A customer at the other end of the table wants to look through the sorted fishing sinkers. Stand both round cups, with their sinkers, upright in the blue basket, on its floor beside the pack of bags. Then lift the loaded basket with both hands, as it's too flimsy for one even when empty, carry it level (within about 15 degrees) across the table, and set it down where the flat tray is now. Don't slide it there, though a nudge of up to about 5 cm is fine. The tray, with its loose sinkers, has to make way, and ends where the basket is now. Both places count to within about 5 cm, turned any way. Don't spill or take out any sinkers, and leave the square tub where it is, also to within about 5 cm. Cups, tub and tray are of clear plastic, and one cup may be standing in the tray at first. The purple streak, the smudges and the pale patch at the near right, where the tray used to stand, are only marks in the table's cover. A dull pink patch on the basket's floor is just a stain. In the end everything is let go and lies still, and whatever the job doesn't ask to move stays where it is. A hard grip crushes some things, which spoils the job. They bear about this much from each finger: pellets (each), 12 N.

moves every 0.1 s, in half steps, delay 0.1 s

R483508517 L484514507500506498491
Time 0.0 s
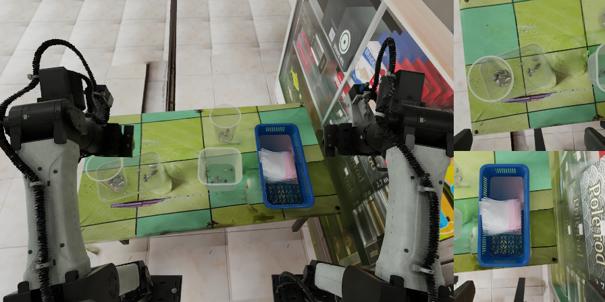C557 R570633343499587549600503498094 L429630342500589545600502497094

R466514532 L467530514498512498491
R437528565502502502489 L437558527496524494480
R420538592504506504489 L418576542498534492484
R409544610506512504485 L407588554500540490480
R408542618510516506491 L409590558504546490488
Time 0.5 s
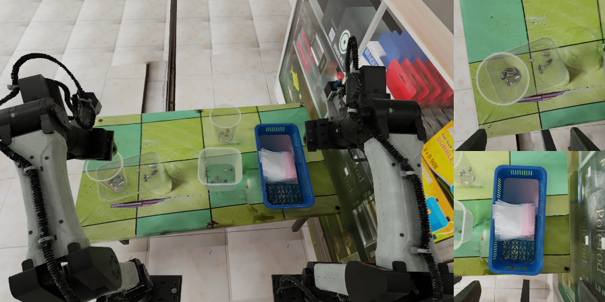C557 R557638351495589546600504504081 L417641344504592539600499494067

R408538622512518507487 L413584560508548492482
R408534624514518507491 L413582558510546492487
R406530626516516507486 L427576553510542492485
R404518630520516507490 L440564549512538495492
R404516628520516509486 L468540543516528499500
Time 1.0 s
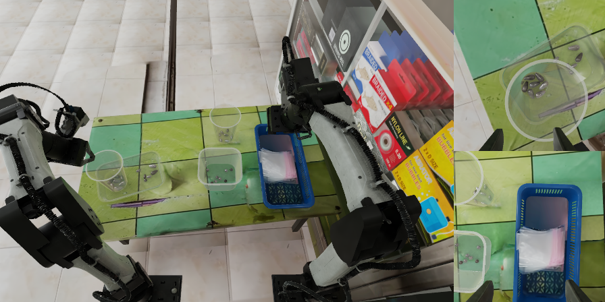C557 R537651371494590544600506502060 L398663353518593533596490474040

R402520627520514509491 L488524535516520501500
R406538622518514509488 L501506524514512499500
R410550616516512507492 L509506514508508494500
R429558599514512507493 L514506507506506492500
R446560586514510507500 L514506505504506492500
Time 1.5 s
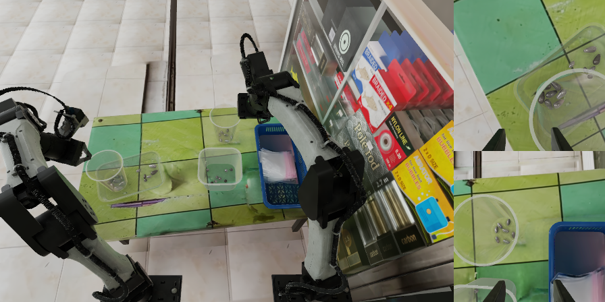C557 R517663392493587548600509499041 L394667358518591536594495466038

R469546561512510505500 L514504503502506492500
R480532549514508505500 L514502503502506492500
R486512535512508503500 L512502503502504492500
R491504526510506502500 L510502500500502494500
R493508518506506500500 L506504498
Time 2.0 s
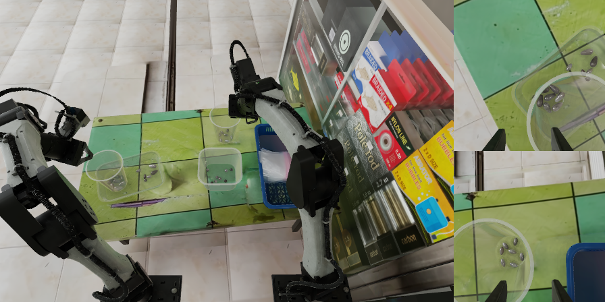C557 R513671400492586551599511497039 L395667358521590538593494464038

R493510514504504500500 L504504496
R495512512 L502504498
R496512510
R496512508
R498508504
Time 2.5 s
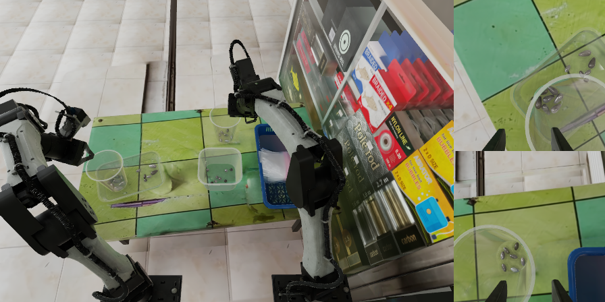C557 R512672402492585553599512496039 L396667359522590538593493464038

hold
hold
hold
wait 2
R498524508 L506524500
R497546516 L512548503
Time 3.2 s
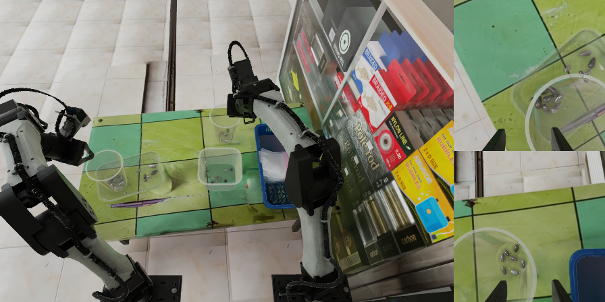C557 R512673403493584553599512496039 L396668358522590538593493464038

R495564522 L514564507
R495572524 L507560518506500504500
R495552522 L497540528510498508500
R497530520 L493526528510498508500
R499508516506500502495 L489512525508496508495
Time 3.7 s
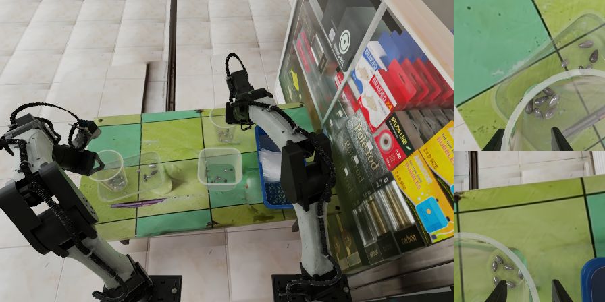C557 R511685405493586551599510495039 L400680357525591534592488463038

R499502512504500502495 L491506522506496506495
R502502508502500500491 L493506516504498504491
R504502506502500500493 L493506512504498504493
R504502504500500500490 L494506510504498504490
R504504504500500500493 L494506510504498504493
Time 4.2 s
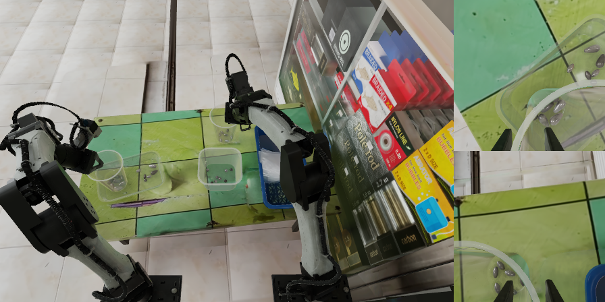C557 R510685406493584553599512496026 L399680359524590536592490463026

R504504502500500500475 L496504508502498502475
R504504502500500500478 L496502506502498502478
R504458500500500500492 L498456504500498502494
R506414496500500500492 L498412502500500502494
R528380491500496500492 L506376502502500502494
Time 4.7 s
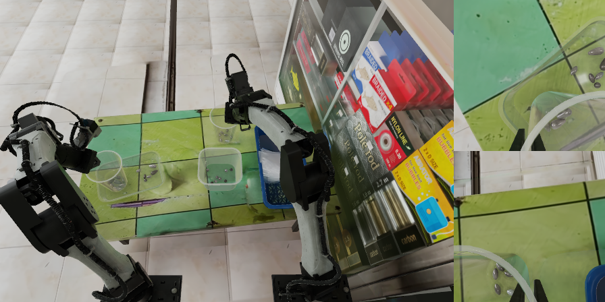C557 R510684406493584553599511495008 L398680360523590537593492464006

R553360484500494500492 L518356499
R600382467498488498492 L569376483
R632392454496482500492 L613390471494500494494
R651398447500474502492 L650404465494498496494
R647404445504466504492 L658406463
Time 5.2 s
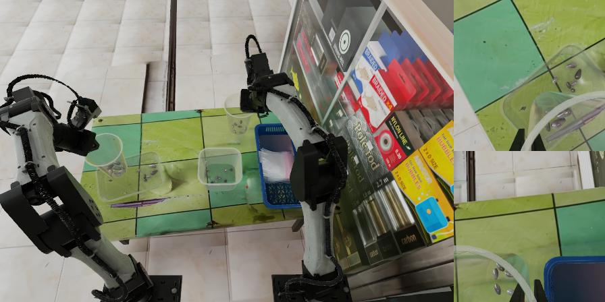C557 R526670406494586551599510496008 L407661363522590537592493461006

R637426444504466504492 L654422461500492498494
R625444446504468504492 L646440461498488498494
R600466459504470504492 L640452467496486498494
R579478472504474504492 L638456470498484500494
R535486490506476504492 L635458472500484500494
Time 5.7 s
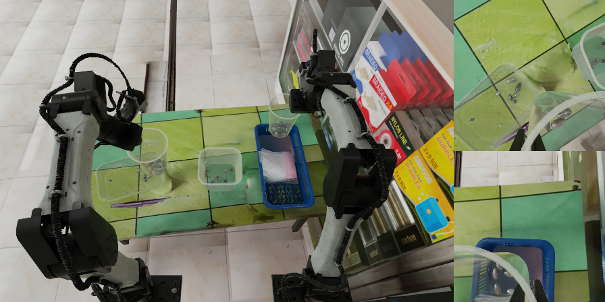C557 R559666401490586550599510503008 L441651360524591535590492457006

R500492502508480506492 L631460472502482500494
R478490503508482506492 L629462478504480500494
R474488503508484506492 L625462484508480500494
R478484503508488506492 L625462490512480501494
R480482503506488506492 L626462500514480499494
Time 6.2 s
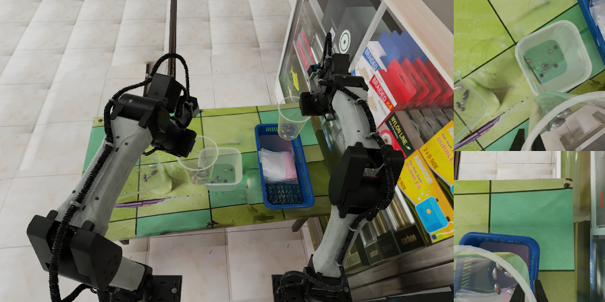C557 R564667401488586550599510507008 L474650353523593529589491456006

R480482501506490506492 L630466510516478497494
R480480501506490506492 L631474514516478497494
R482482501506492504492 L634482510518480495494
R486482501506494504492 L634484510518480495494
R490482502504496502492 L636486508520482493494
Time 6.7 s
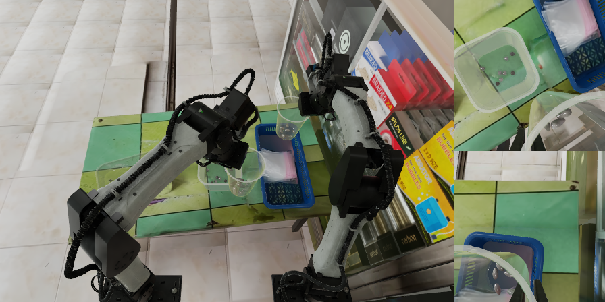C557 R562667401485585550599512511008 L504653347520594527590493457006

R496484500 L638490511520482491494
R500486500 L621496516519482489494
R500486500 L609502521519484489494
R502486500 L567502533519484489494
R502486500 L536500540519486489494
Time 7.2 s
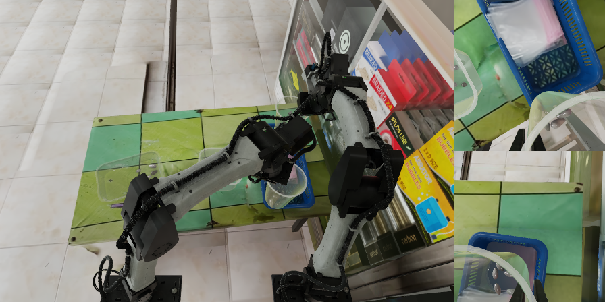C557 R561667401483585550598513512008 L529662343518594528591495459006

R502486500 L514482541519488489494
R502488500 L506476534518492491494
R500492498 L501474528514492495494
R500496496 L499474526514494495494
R500498496 L499474524514494495494
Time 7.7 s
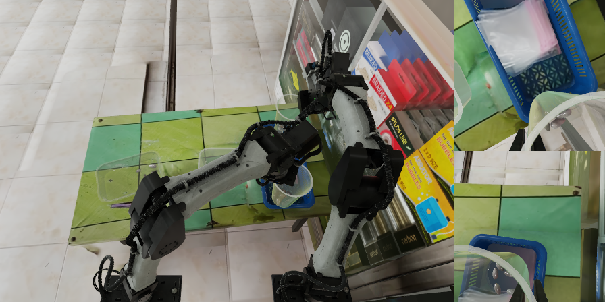C557 R561666402483584551598512512008 L533664344519593531592494461006

R500498496 L499474524514494495494
R500498496 L499474520512496497494
R500498496 L497478514508496496494
R502498496 L498480510506498496494
R502498496 L500480506504498496494
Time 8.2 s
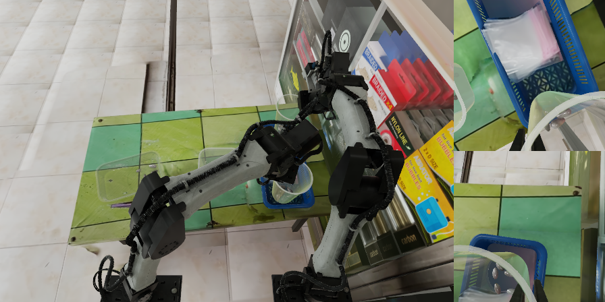C557 R561666401483584551598512512008 L533664346519592535593495462006

L500482504
L500484504
L500484502
L500484502
L500484502
L500484500
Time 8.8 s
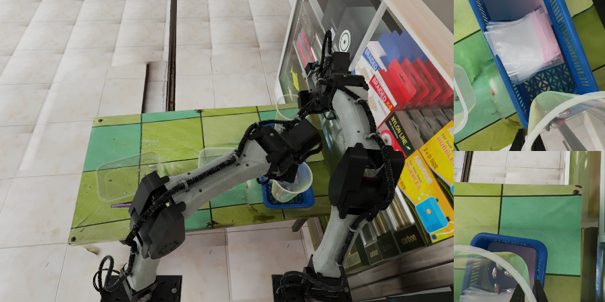C557 R561665401483584551598513512008 L532663347519591536593495463006

L500488500
L500494498
hold
L500504498
L498506498
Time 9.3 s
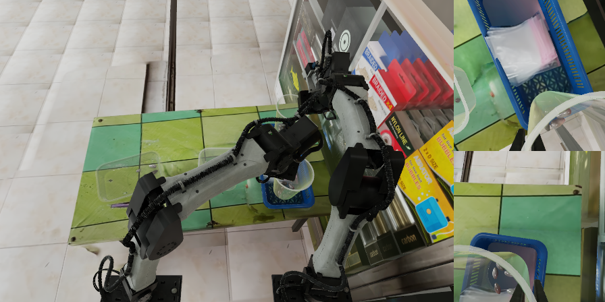C557 R561665401483584551598512512008 L533660347521590538593494463006

L498506498
L498506498
L498506498
L498506498
L498506498
L498506498
R500524498498500496492 L500528508498500498494
R498548494496500494492 L499548518496500496494
R498574494494500494492 L499576524496500496494
R496592496496500494492 L503590524494502494494
R496586508 L511586519498506492494
R497576516504498496492 L519578515500508492494
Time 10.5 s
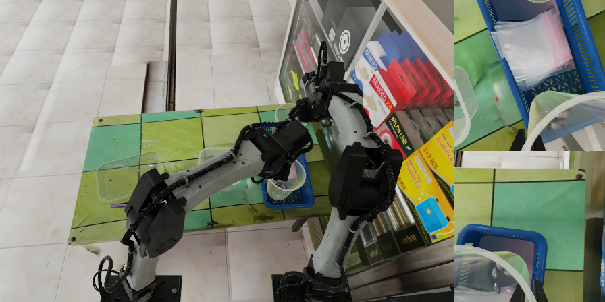C557 R562675398486587546599510511008 L529670351519591536594494467006

R499556522508498496492 L522564511500510492494
R499552522506498498492 L520554509500508494494
R497546516 L518544507500508496494
R498542510 L514538503498508498494
R496544506 L510536500498508500494
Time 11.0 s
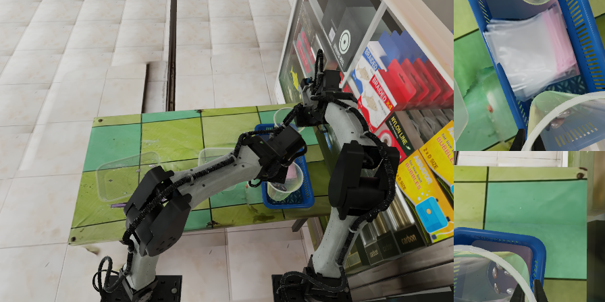C557 R562679400487586550599509511008 L530676353522590537594491466006

R496544504 L508538498496508502494
R496546502 L506538496496508502494
R496546502 L506538494496508502494
R496544500 L504536496496506502494
R496536502 L506526498
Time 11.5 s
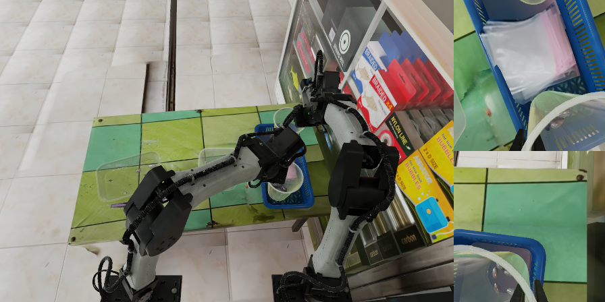C557 R562681400487585550599509511008 L531678353523590537593491465006

R496524500 L504516500
R498508500 L502508500
hold
hold
hold
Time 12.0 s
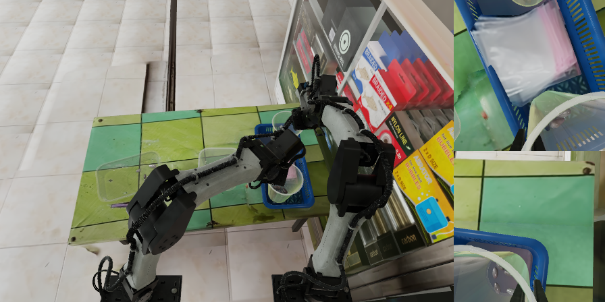C557 R562685401487586549599509512008 L532680353524590536593491463006

hold
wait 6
R500498500500500500530 L498502498498500502532
R500498500500500500530 L498502498498500502532
R500498500500500500522 L498500498498500502522
hold
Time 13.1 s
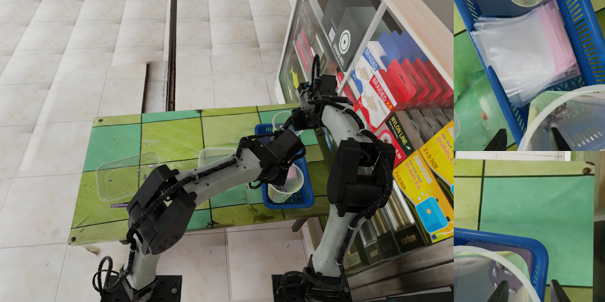C557 R562685401487586549599509512036 L532680353524590536592490463036

R502456494 L492460494
R505414488 L488418489
R507374480 L483380487
R509350472 L479356487502498498500
R509380430500504508500 L435380483500488500500
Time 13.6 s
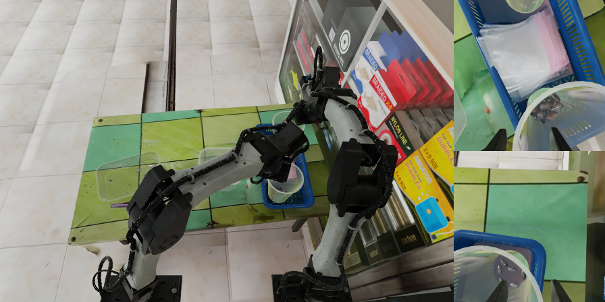C557 R562676401487586549599508512037 L532672353524590536592490463036

R511416392495508514500 L393404479498480500500
R513470350493514522494 L349438483498468498500
R514508332491520528494 L326468486498462498500
R512532332495518528495 L322494486498458496500
R511528350505516524500 L334500492502460494500
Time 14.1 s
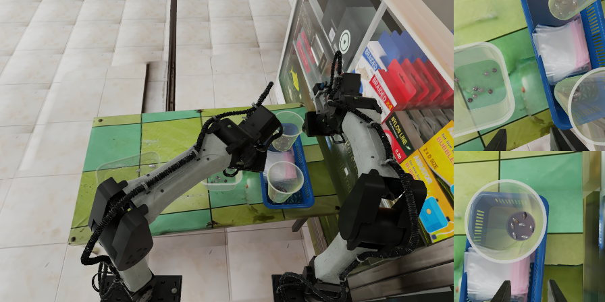C557 R564668376483588545599516506032 L509661351518591538597490478036

R512530366511512519500 L344498497506462490500
R512536374513510515500 L352492503509466488500
R513548385513508517500 L356492503511472488500
R513560389511508517500 L356496503510480490500
R509560428511504515495 L358500499510490494500
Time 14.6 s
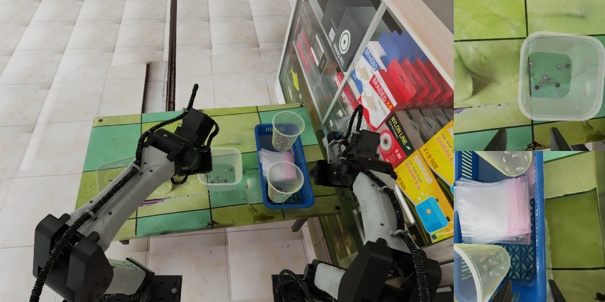C557 R568681345480586546597526494030 L472666349508591540599488508036

R500556464511500513495 L360502499510498494500
R493538512514496509500 L362506499510506496500
R494526536514496505500 L366510500510510498500
R496510538512496503500 L370514498510512498500
R495502528510498504500 L372518498512514499500
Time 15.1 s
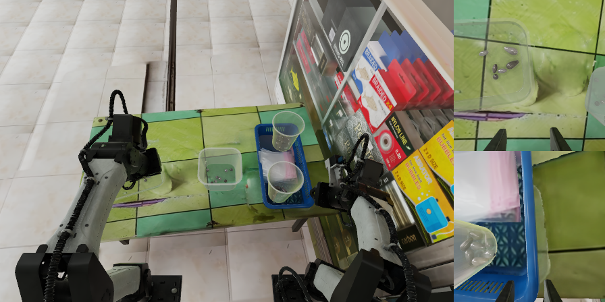C557 R569692338477585548595530492026 L438671347505591541596485522036

R493496514508500504500 L372528498512510499496
R492498508504500506500 L374538498510508498500
R490500504502500506500 L378548500508504498500
R490500502502500508500 L376548502510502500500
R490500500502500506500 L391546509510500500500
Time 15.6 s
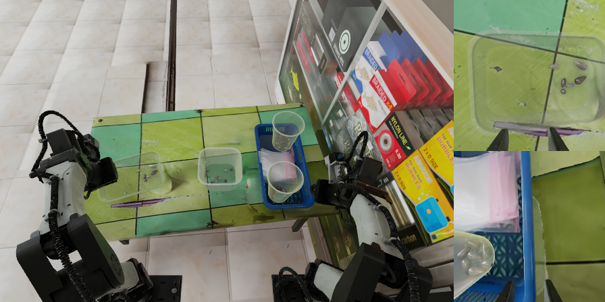C557 R569692341477583551595530494026 L408681344504591542593482530033

R494500500 L405544514512502503500
L445534525512506505500
L470524533514508507500
L491506530512508507500
L499498520510508502500
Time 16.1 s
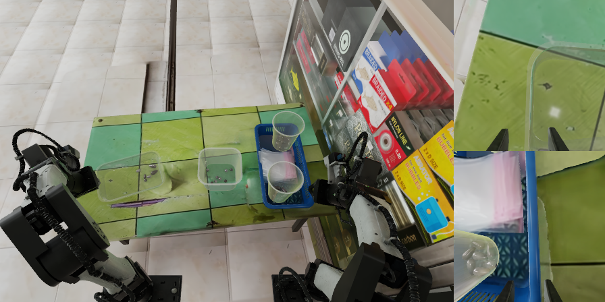C557 R568692341475582551595532494026 L393691344502590543592481534033

L505496514508508500500
L508496510506508500500
L510498508504508498500
L510498506502506498500
L508498504
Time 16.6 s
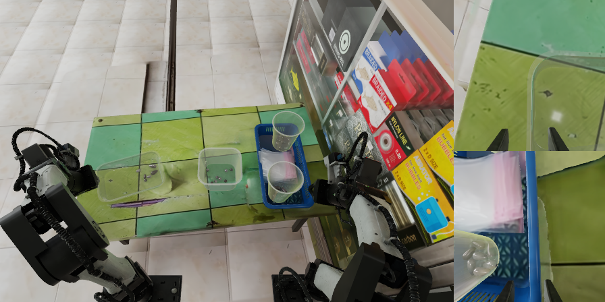C557 R568692341475582551595532494026 L392691345502589545593482533033

L506498504
L504500502
hold
hold
hold
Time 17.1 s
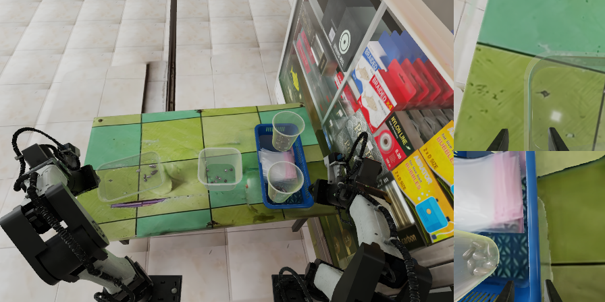C557 R568692341475582551595532494026 L392691345503589546593481531033

L504516506
L506532510
L505546514
L503548514
L497534514
L493520514504496504500
